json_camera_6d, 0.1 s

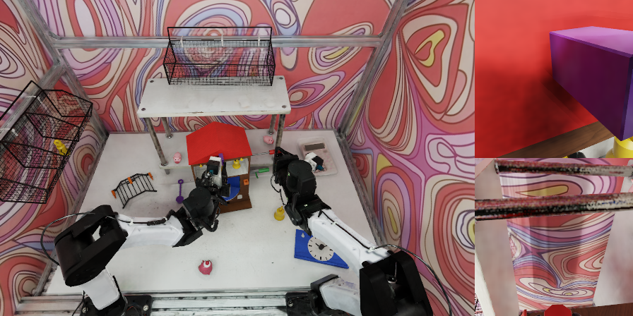R 131 -20 801, -17 -68 72, 5 72 69, 14. L -56 25 797, 19 -78 59, 98 18 -7, 22. Camera 873, -1 -63 -78
{"right": {"position": [0.131, -0.020, 0.801], "rotation": [0.985, -0.149, 0.088, 0.047, 0.720, 0.693], "gripper": 0.014}, "left": {"position": [-0.056, 0.025, 0.797], "rotation": [0.050, -0.594, -0.803, 0.981, 0.182, -0.073], "gripper": 0.022}}

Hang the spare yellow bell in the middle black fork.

{"right": {"position": [0.116, -0.018, 0.800], "rotation": [0.979, -0.165, 0.117, 0.039, 0.723, 0.690], "gripper": 0.011}, "left": {"position": [-0.056, 0.025, 0.795], "rotation": [0.046, -0.593, -0.804, 0.981, 0.177, -0.074], "gripper": 0.012}}
